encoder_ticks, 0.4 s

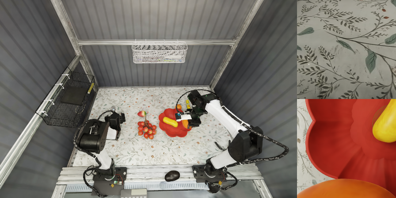R joints 17 88 78 -76 -10 -74, 256 -194 160, -1 19 -98, 100 4 0, 63. L joints -5 98 24 49 -22 -3, 394 329 57, 87 28 -41, 26 -96 -11, 96. Camera -126 70 876, 64 -1 -77, -2 -100 0
2240,3055,2938,1178,1932,1201,63,1987,3167,2319,2606,1803,2010,96

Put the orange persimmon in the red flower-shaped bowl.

2176,3217,3125,1139,1959,1168,42,1987,3167,2319,2606,1803,2010,96
